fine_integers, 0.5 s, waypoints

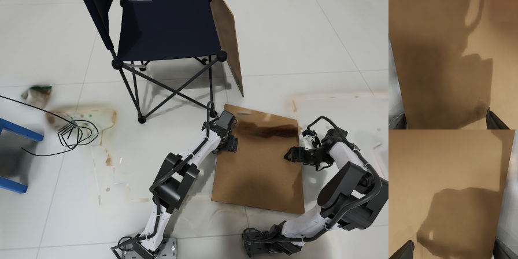R 312 -401 24, 25 21 -95, -18 -95 -26, 75. L 384 -104 27, 10 -37 -92, -28 -90 33, 75. Camera 50 59 854, 46 -3 -89, -6 -100 0
31151,-40084,2428,-28687,3028,-3302,7533,38442,-10408,2662,27484,-3732,2207,7541

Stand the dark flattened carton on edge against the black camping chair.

31329,-37089,3428,-27473,2828,-3444,7530,37764,-13373,3662,27181,-3789,2004,7496
